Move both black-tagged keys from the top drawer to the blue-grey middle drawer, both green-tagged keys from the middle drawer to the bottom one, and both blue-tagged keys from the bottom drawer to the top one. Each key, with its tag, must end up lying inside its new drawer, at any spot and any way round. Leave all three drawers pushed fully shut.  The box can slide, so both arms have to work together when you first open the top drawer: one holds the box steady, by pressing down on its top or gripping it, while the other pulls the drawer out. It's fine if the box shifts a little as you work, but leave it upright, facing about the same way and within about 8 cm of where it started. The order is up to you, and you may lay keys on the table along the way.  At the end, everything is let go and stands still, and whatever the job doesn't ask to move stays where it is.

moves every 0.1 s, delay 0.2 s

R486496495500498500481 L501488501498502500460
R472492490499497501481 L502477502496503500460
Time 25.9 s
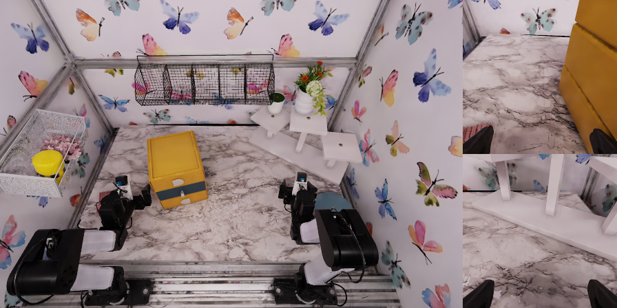C552 R567701374515529594599495486087 L407700368501531595600495501086

R471491489500497501490 L503472503497504500460
R470490487499498501500 L503468505496505500473
R472496485497500501500 L504478502492506501483
R466496482496499501500 L505477501490506501500
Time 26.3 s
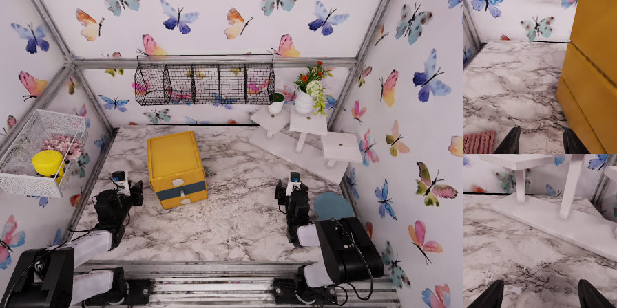C552 R559698372509528596600495492068 L407692368502531595600495500031

R466494482497499501500 L506471501491507501500
R468494482496500501500 L507469501490508501500
R468492484497501501500 L507469500490508501500
R467488486498501501500 L507469499490508501500
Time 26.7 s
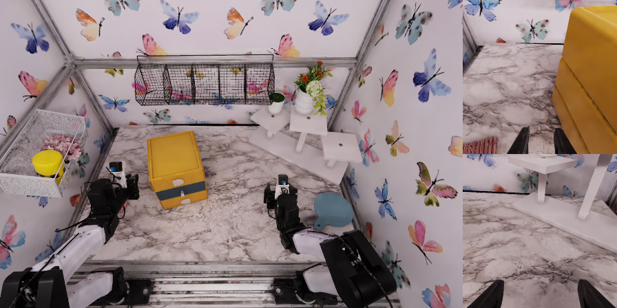C552 R545696367503530595600495499068 L408683370506537593600495496021

R466486487499501502500 L508469498490508502500
R467485487499501502500 L508467497490508502500
R468485487499501502500 L509466498490508502500
R468484487499502502500 L509469499490508502500
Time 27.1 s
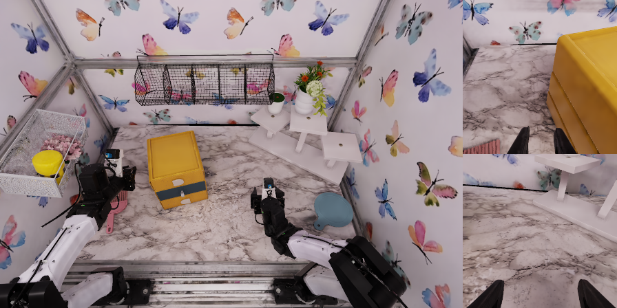C552 R532693361497532595600495505068 L409672371511544589599495491021

R467484487499501502500 L510472499489508502500
R466484487499501501500 L514475499487508502500
R466487487499501501500 L516474500487508502500
R466489486498501500500 L519474501487508502500
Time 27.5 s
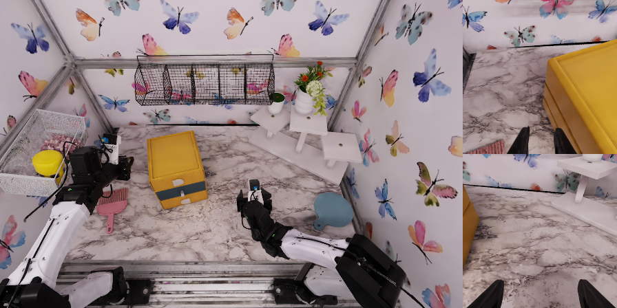C552 R518688357491533594599497511068 L411660373514551585599496486021

R466489486498501500500 L523485502486507503500
R466487486499501500500 L526495503485506504500
R466487486499500500500 L527504505484504505500
R466488486499500500500 L525507506485502505500
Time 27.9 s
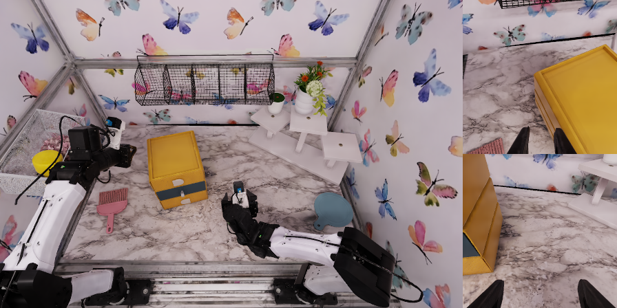C552 R504685352487535593599497515068 L417651376519560578598496479021

R466487486499500500500 L525506508487501505500
R464487486499500500500 L525505508488501505500
R464487485499499500500 L525504509490501504500
R464488485499499500500 L524504509491501504500
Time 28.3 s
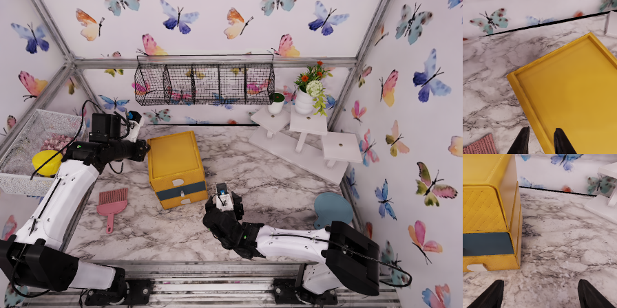C552 R493682348483536591598498520068 L426653379521570568596497474021

R466488486500499500500 L522504508492500504500
R477492490 L515501505494500503500
R481492491500501499500 L512501505495500503500
R483493492500501499500 L510500504496500502500
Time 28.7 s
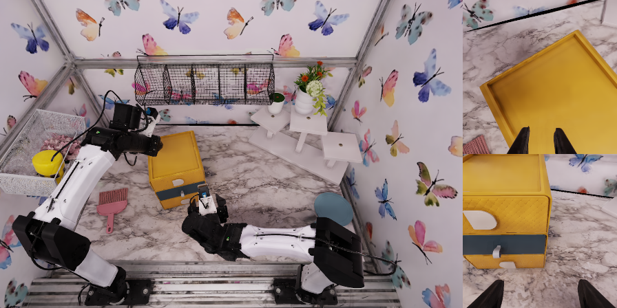C552 R478677343477538590597499525068 L437655383520578559595498470021

R480491492 L512499505497500502500
R483492492501500500500 L512500504497500502500
R487494494 L510500503497500502500
R493495496 L505498502
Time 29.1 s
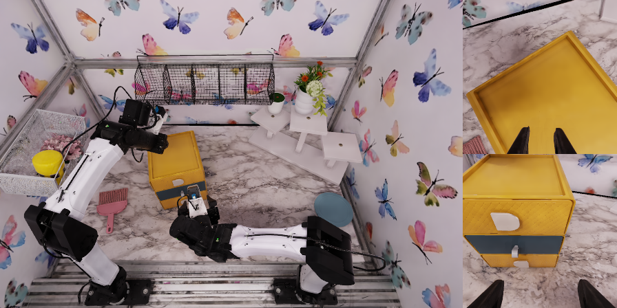C552 R471676340475539589596500527068 L441656385520580556595499469021

R493495497 L504498502
R492494497501501500500 L504498502
R491494496 L507498503499500501500
R490494496 L508499504
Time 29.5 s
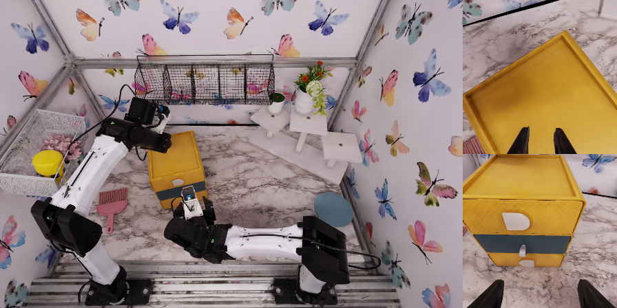C552 R469675339475539588596499528068 L443657385519582554595499468021

R490494495 L507499504498501501500
R491495496501501500500 L506499503
R495496497 L504498502
R498496498 L503498500
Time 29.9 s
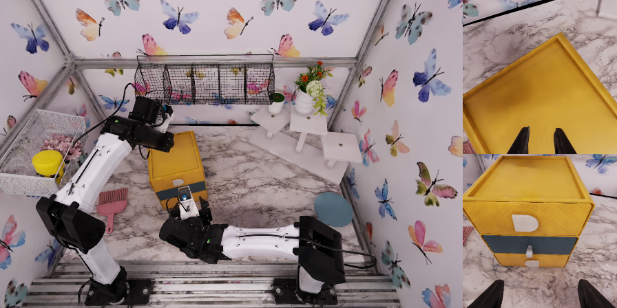C552 R466674338474540588596500529068 L445657387519583553595499467021

R499497498 L501497500
R498496498 L501497501
R498496498 L501498501
R498496499
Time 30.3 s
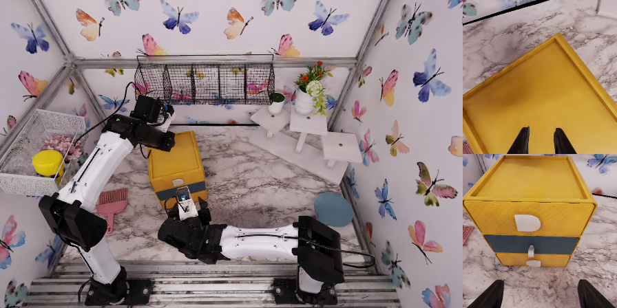C552 R465674338474540588596499529068 L445657387519583552594499467021

R498496499
R498496499
R498496499
R498496499
R498496499
R498497499
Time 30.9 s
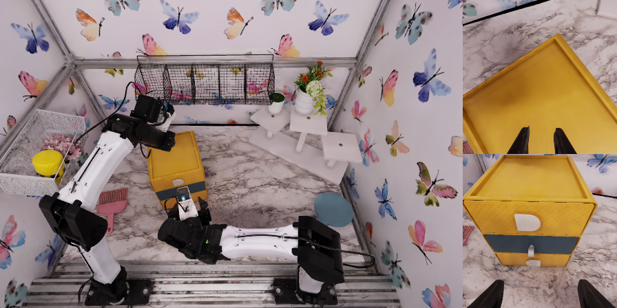C552 R465674338474540588596499529068 L446657387519583552594499467021

R500498499
hold
hold
hold
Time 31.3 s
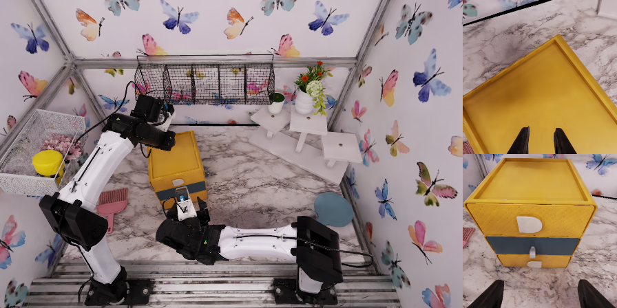C552 R465673337474539588596499528068 L446657387519583552595499467021

hold
R492503512498500499500 L492507501500498500500
R483507524496501499500 L485514503500496500500
R484508523496500499500 L485514502500496500500
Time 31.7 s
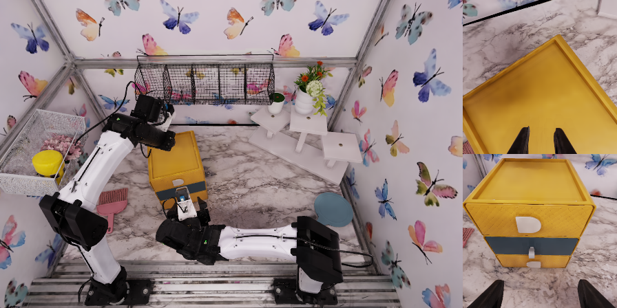C552 R465673338475539589596499528068 L446657387519583552595499467021

R485512529495500498500 L482511502502496500500
R484512530495499497500 L482503503504496499500
R480510531495498498500 L483500503505496499500
R485509531496497498500 L482501503505495499500
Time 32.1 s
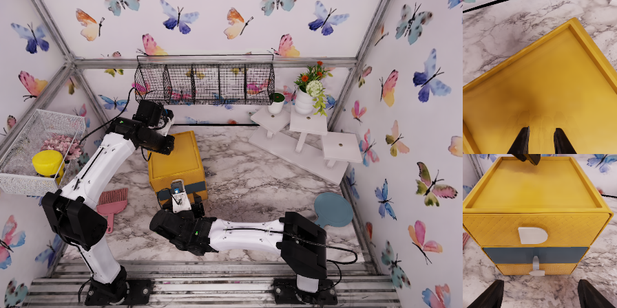C552 R460675345477541588597500525068 L443664387516586549595499470021

R490507528496497498500 L481503502505495499500
R491504524497496499500 L484507500505496499500
R491502521498496499500 L488511499505497499500
R493503517498496499500 L491518497503498499500
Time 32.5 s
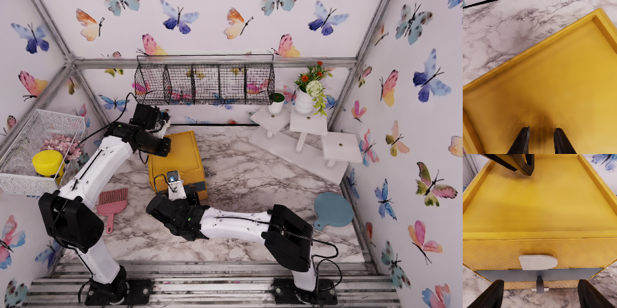C552 R456677354479544587597500524068 L438667388514585551596500474021

R492503515499497499500 L491526495
R493502512499497500500 L491532494497498501500
R495502508 L491538493495499501500
R497501506 L491542492492499502500
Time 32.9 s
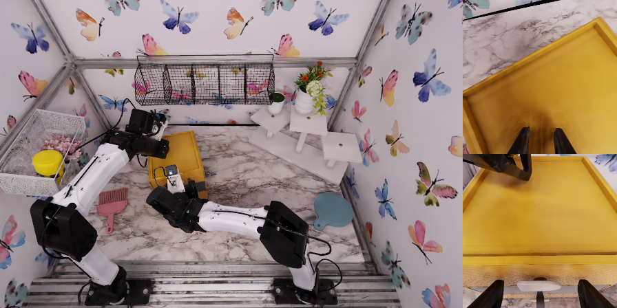C552 R454677358479545587597499525068 L438667388516580558597500474021

R497501506 L491542489490499503500
R497501506 L491545487488499503500
R497500506 L491548484486499503500
R497500506 L490551482485499504500
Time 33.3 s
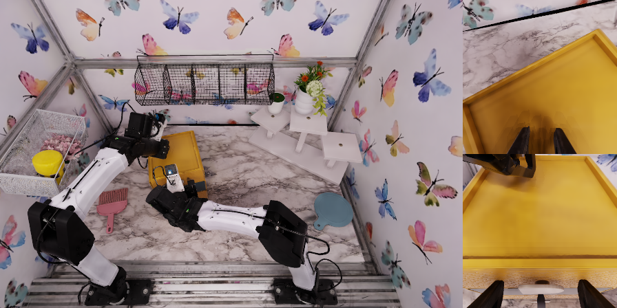C552 R454678359478545587597498525068 L438667390517575564597500475021

R498500506 L490554480484499504500
R498500506 L490557479483499504500
R498501506 L490558478482499504500
R498501506 L490558478481499504500
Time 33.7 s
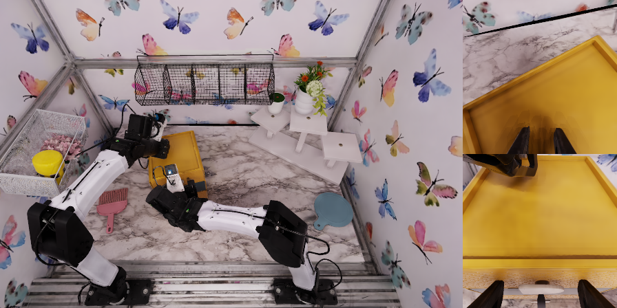C552 R454678359478545587597498525068 L438667392518572567597500475021

R498501506 L490558477480499505500
R498500506 L489558476479499505500
R498501506 L489558476479499505500
R498500505 L489558476479499505500
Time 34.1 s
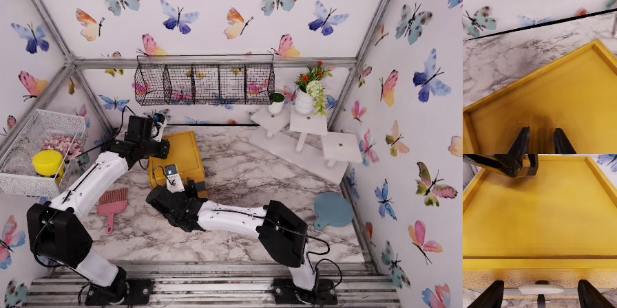C552 R454678359478545586597498526068 L438667392518570569597500475021

R498500505 L489558476479499505500
R498500505 L489558476479499505500
R499500505 L489558476479499505500
R499500505 L489558476479499505500
R498500505 L489558476479499505500
R499500505 L489558476479499505500
R499499505 L489558475479499505500
R498500505 L489558475479499505500
R499500505 L489558475479499505500
R499500505 L489558475479499505500
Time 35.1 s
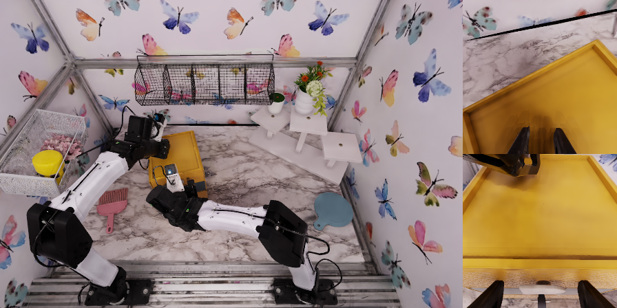C552 R453678359477546586596498526068 L438667392518570569597500475021

R499500505 L489558475478499505500
R499500505 L489558475478499505500
R499500505 L489558475478499505500
R499499505 L489558475478499505500
R499499505 L489558475478499505500
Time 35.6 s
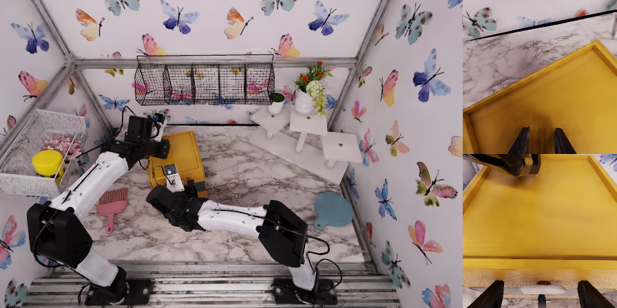C552 R453678359477546586596498527068 L438667392518570569597500475021

R499499505 L489558474478499505500
R499500504 L489558474478500505500
R499499504 L489558474478499505500
R499499503500500502495 L489558474478500505500
R499499503500500501495 L489558474478500505500
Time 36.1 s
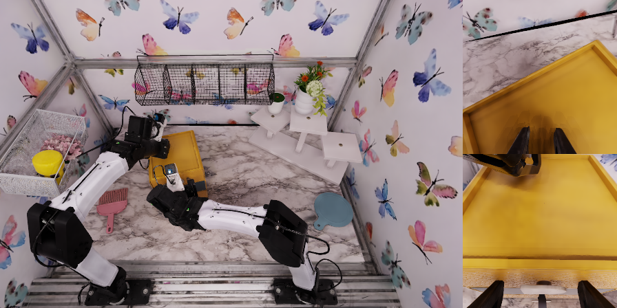C552 R453678359477546586596498527068 L438667393518570569597500475021

R499499503500500501490 L490558473478500505500
R499500502501500501490 L489558473478500505500
R499499502501500501490 L489558473478500505500
R499499502501500501490 L489558473478500505500
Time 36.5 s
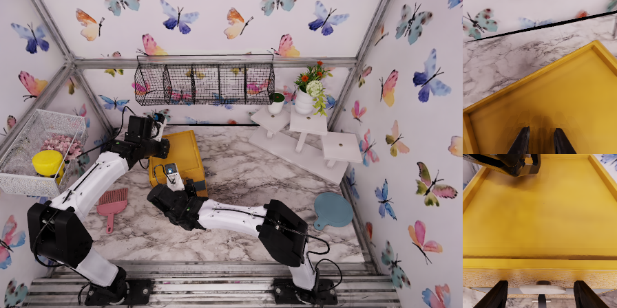C552 R453678360477546586596498527059 L438667393518570570597500475021

R499499501501500501490 L489558472477500505500
R499500501500500501490 L489558472477500505500
R499500501500500501490 L489558472477500505500
R499500501500500501490 L490558472477500505500
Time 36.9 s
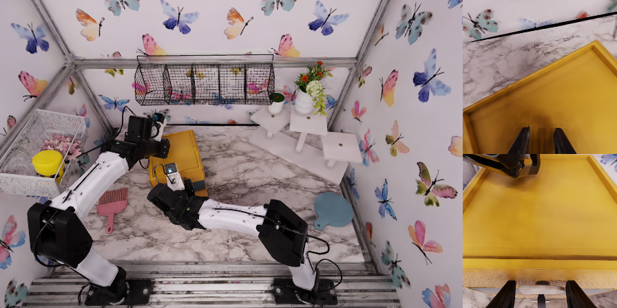C552 R453678360476546586596498527044 L438667393518569570597500476021

R499500501500500501490 L490558472477500506500
R498500500500500501490 L490558472477500506500
R498500500500500501495 L490558471477500505500
R498500500500500501495 L490558471477500505500
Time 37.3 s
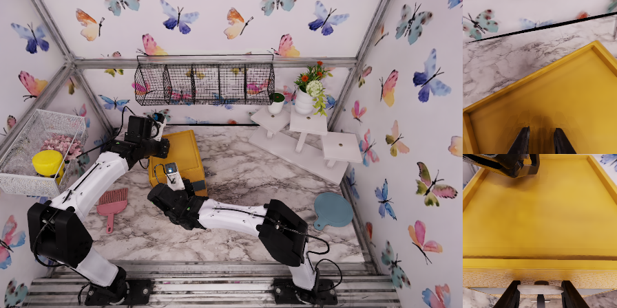C552 R453678360477546586596498527037 L438667393517569570597500476021

R501500489500500501495 L490558471477500505500
R504500479500500501505 L490558472477500505500
R509501465 L490558472477500505500
R514502454 L490558471477500505500
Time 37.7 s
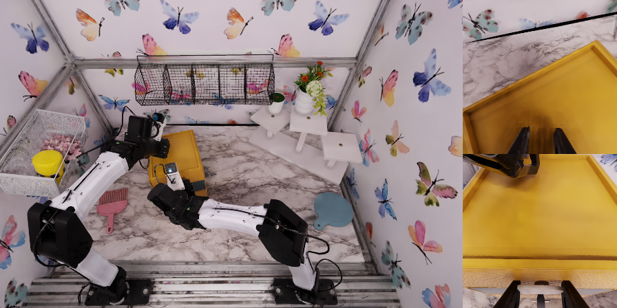C552 R453678360477546586596498527037 L438667393517569570597500476021

R515502455 L490558472477500505500
R515502453 L490558472477500506500
R515502450 L490558472477500506500
R515503454 L490558472477500505500
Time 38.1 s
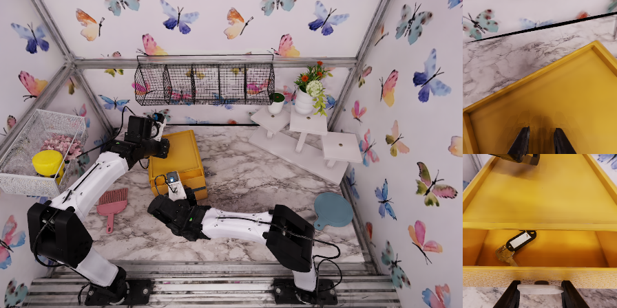C552 R456678351476545586596499527037 L438667393517569570597500476021

R516503452499501499500 L490558472477500505500
R516503453 L491558472477500505500
R516503455 L490558472477500505500
R517503458 L490558472477500505500
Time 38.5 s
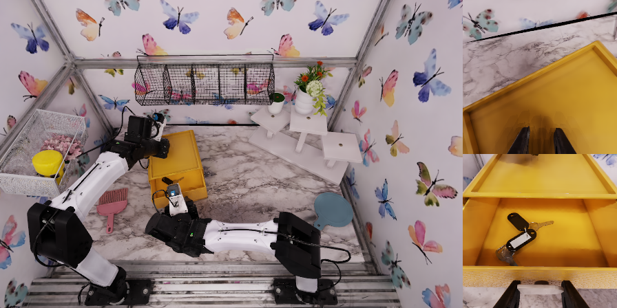C552 R458678340477544587596499526037 L438667393517569570597500476021

R516503463 L490558472477500505500
R515503467 L490558472477500505500
R514503471 L490558472477500505500
R513503476 L490558472477500506500
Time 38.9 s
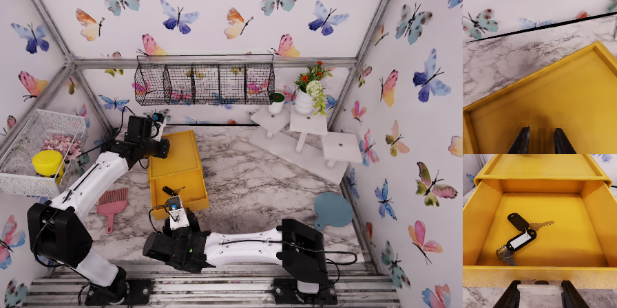C552 R460678330477544587597499526037 L438667393518569570597500476021

R512503478 L490558472477500506500
R512503479 L490558472477500505500
R512503480 L491558472477500505500
R512503480 L491558472477500505500
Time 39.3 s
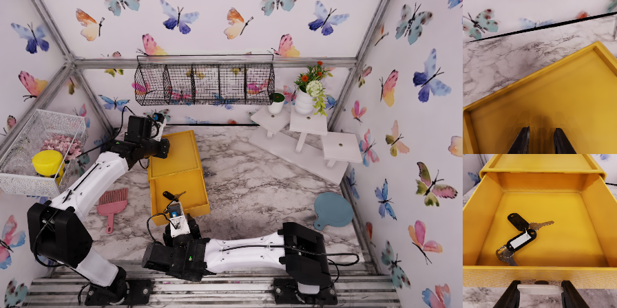C552 R462678326477544587597499526037 L438667393518569570597500476021

R512503481 L490558472477500505500
R511503483 L490558472477500505500
R510503487 L490558472477500505500
R510503489 L490558472477500505500
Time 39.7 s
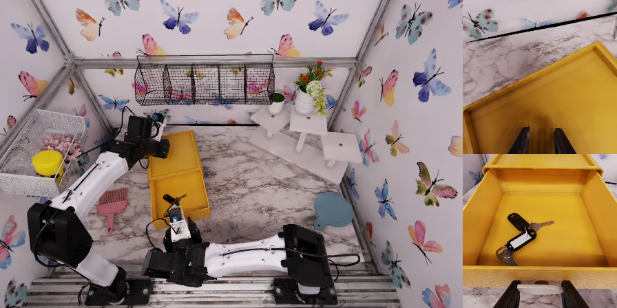C552 R462678323477544587597499526037 L438667393518569570597500476021

R509503490 L490558472477500505500
R509503490 L490558472477500506500
R509503490 L490558472477500506500
R509503490 L490558472477500505500
R509503490 L491558472477500505500
R509503492 L491558472477500505500
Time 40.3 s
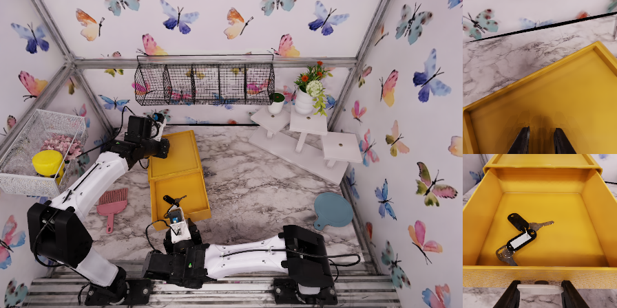C552 R463678322477544587597499526037 L438667393518569570597500476021

R508503495499499497500 L490558472477500505500
R507503498499500496500 L491558472477500505500
R506503500499500496500 L491558472477500505500
R506503500499500496500 L490558472477500505500
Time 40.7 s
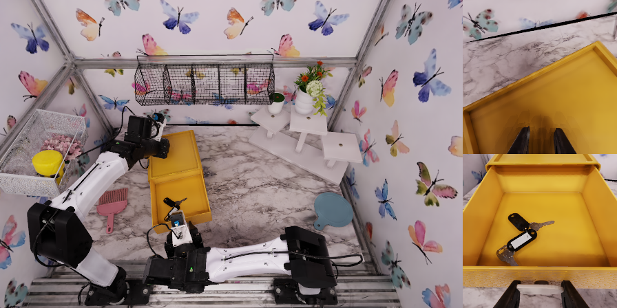C552 R463678320476544587597501526037 L438667393518569570597500476021

R505502500499500496500 L490558472477500505500
R505502501499500496500 L490558472477500505500
R505502501499500497500 L490558472477500505500
R505502501500500497500 L490558472477500506500
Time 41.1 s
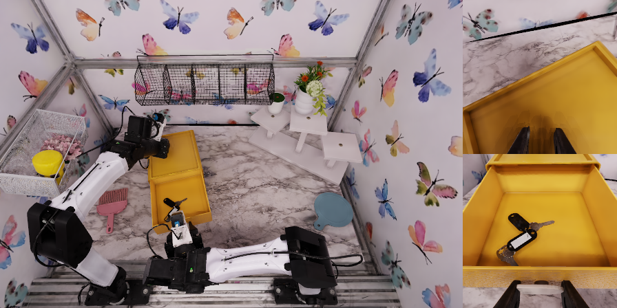C552 R463678319476544587597501526037 L438667393518569570597500476021

R505502501500500497500 L490558472477500506500
R505503501500500496500 L490558472477500505500
R505503501500500496500 L491558472477500505500
R505503501499500496500 L491558472477500505500
R506502501500500496500 L490558472477500505500
R505502501500500496500 L491558472477500505500
R505502501500500496500 L491558472477500505500
R505503501499500496500 L490558472477500505500
R506503500499500496514 L491558472477500505500
R506503500500500496509 L490558472477500505500
R505488500499494496500 L490558472477500505500
R503473500499488496500 L490558472477500505500
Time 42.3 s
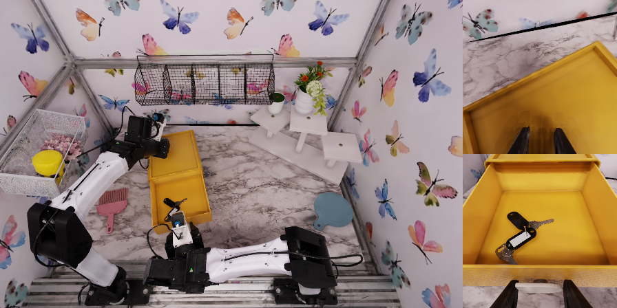C552 R464679319477545586597501526044 L438667393518569570597500476021

R500460501498481497500 L490558472477500506500
R496452504498477498500 L490558472477500506500
R490460510498474497500 L490558472477500505500
R486472515499473494500 L491558472477500505500
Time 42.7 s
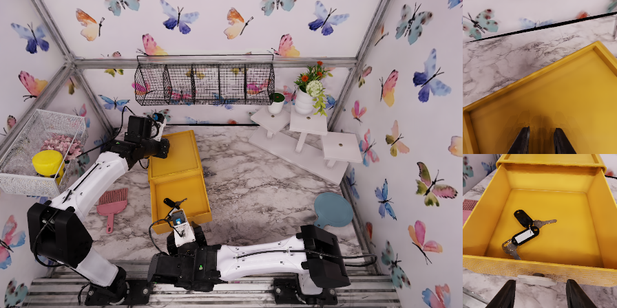C552 R465675317470549582594500534046 L438667393518569570597500476021

R480484518499471493500 L491558472477500505500
R475489519499470494500 L490558472477500505500
R472489521499469496500 L491558472477500505500
R470485522500468498500 L491558472477500505500
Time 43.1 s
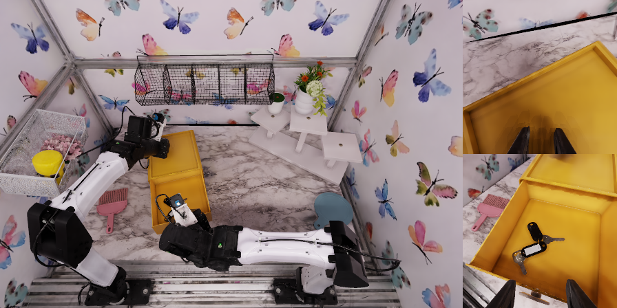C552 R463666323453556569583500556046 L438667393518569570597500476021

R466482522500467500500 L490558472477500505500
R464484522501466500500 L490558472477500505500
R464490522501466499500 L490558472477500505500
R466493522501466498500 L490558472477500506500
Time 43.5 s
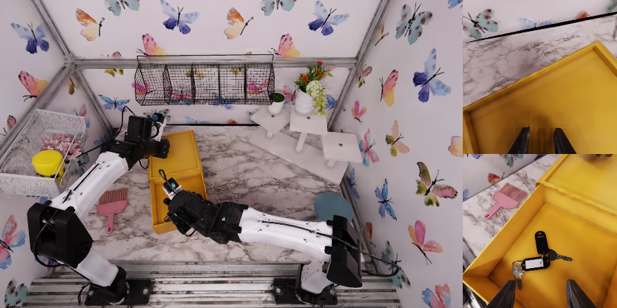C552 R459665330443562554569501572046 L438667393518569570597500476021

R469504521502467497500 L490558472477500506500
R472513519502468497500 L490558472477500505500
R481514510502474498500 L491558472477500505500
R487517504503481499500 L491558472477500505500
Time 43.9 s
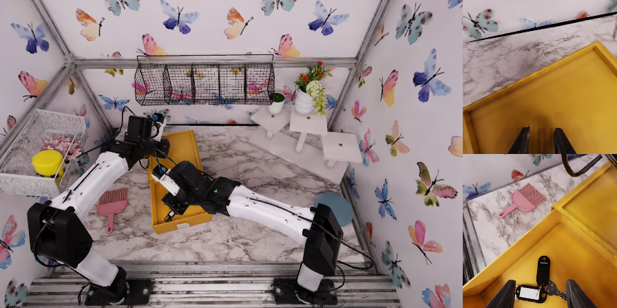C552 R450666340431565532545503589046 L438667393518569570597500476021

R491514501504487501500 L490558472477500505500
R492514502505491502500 L491558472477500505500
R493517505504493502500 L491558472477500505500
R492515507504495502500 L490558472477500505500
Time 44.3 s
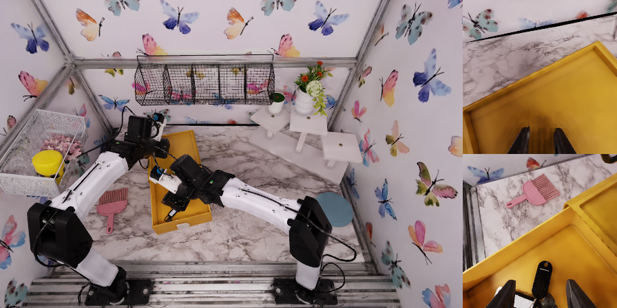C552 R447672341429568520531504595046 L438667393518569570597500476021

R491511508505496503500 L490558472477500505500
R492509508505496503500 L490558472477500505500
R493509508505496503500 L490558472477500505500
R493508509505497503500 L490558472477500505500
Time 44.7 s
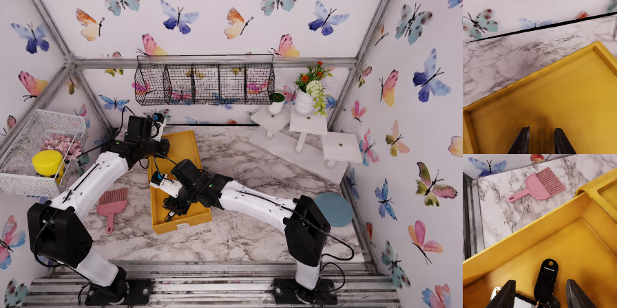C552 R447678340429569518529505596046 L438667393518569570597500476021

R493509508505497503500 L490558472477500506500
R493508509505497503500 L490558472477500506500
R493505508505497503500 L490558472477500505500
R493502509505497503500 L491558472477500505500
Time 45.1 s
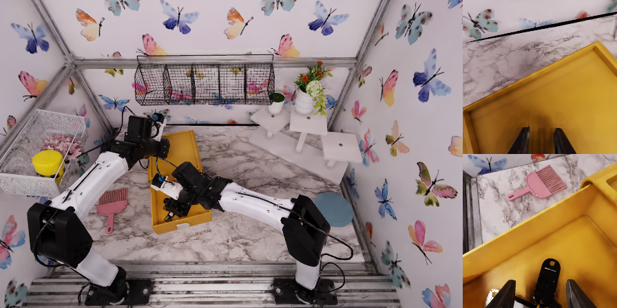C552 R447680340429568518528504596046 L438667393518569570597500476021

R494500508505497503500 L491558472477500505500
R494500508504497502500 L490558472477500505500
R495501508504497502500 L490558472477500505500
R495501508504497502500 L491558472477500505500
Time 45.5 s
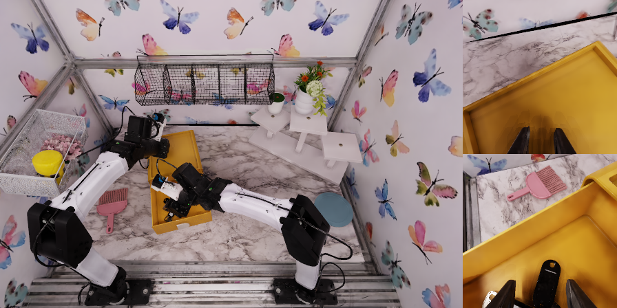C552 R447681340428568518528504596046 L438667393518569570597500476021

R495501508504497502500 L490558472477500505500
R495501508504498502500 L490558472477500505500
R495501508504498502500 L490558472477500505500
R496501507504498501500 L490558472477500506500
R497500506504498501500 L490558472477500506500
R497500506503498501500 L490558472477500505500
